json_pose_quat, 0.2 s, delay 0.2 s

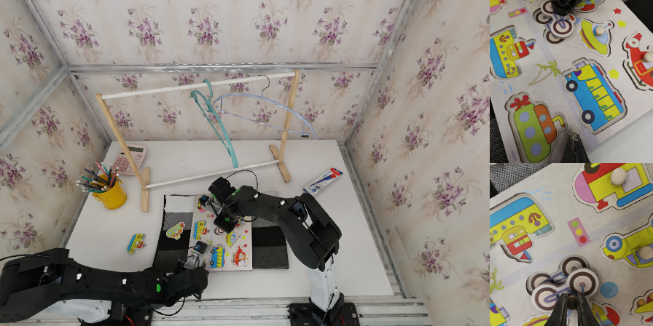R 296 2 36, 18 27 -95, 88 -47 4, 12. L 144 66 25, 62 -33 -71, -45 -89 2, 0. Camera -134 -65 875, 65 -1 -76, -1 -100 1
{"right": {"position": [0.296, 0.002, 0.036], "rotation": [0.068, -0.844, -0.511, -0.150], "gripper": 0.012}, "left": {"position": [0.144, 0.066, 0.025], "rotation": [0.097, 0.901, -0.213, 0.365], "gripper": 0.000}}

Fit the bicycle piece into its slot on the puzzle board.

{"right": {"position": [0.295, 0.011, 0.041], "rotation": [0.079, -0.834, -0.522, -0.162], "gripper": 0.000}, "left": {"position": [0.139, 0.073, 0.015], "rotation": [0.082, 0.907, -0.223, 0.348]}}
